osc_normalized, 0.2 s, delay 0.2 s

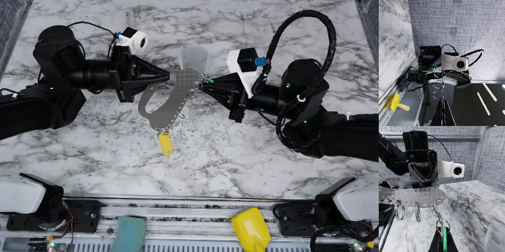R 227 -32 203, 27 96 -3, 96 -27 -3, 5. L 221 53 241, -1 -100 0, 1 0 100, 2. Camera -136 -7 707, 47 1 -88, 2 -100 -1

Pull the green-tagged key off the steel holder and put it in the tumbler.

[-0.008, 0.082, -0.023, 0.003, -0.002, 0.086, 1.00, 0.005, 0.002, -0.006, 0.004, 0.010, 0.003, 1.00]
